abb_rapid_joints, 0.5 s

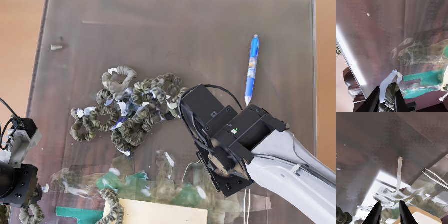R joints 43 111 84 -60 -1 103, 268 -52 55, 1 5 -100, -87 -49 -3, 27. L joints 2 89 53 -60 14 11, 220 285 41, -12 -23 -97, -12 -96 24, 21. Camera 142 10 840, 28 4 -96, 2 -100 -4
T_ROB_R: MoveAbsJ [42.6,111.2,84.1,-59.8,-0.9,103.2], vmax, fine, tool0;
T_ROB_R: g_MoveTo 27.3;
T_ROB_L: MoveAbsJ [2.3,89.1,52.8,-60.3,13.7,10.9], vmax, fine, tool0;
T_ROB_L: g_MoveTo 20.8;

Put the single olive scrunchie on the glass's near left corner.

T_ROB_R: MoveAbsJ [43.1,111.5,83.7,-62.2,0.8,105.4], vmax, fine, tool0;
T_ROB_R: g_MoveTo 26.6;
T_ROB_L: MoveAbsJ [2.9,91.4,50.9,-60.8,13.7,12.1], vmax, fine, tool0;
T_ROB_L: g_MoveTo 15.8;
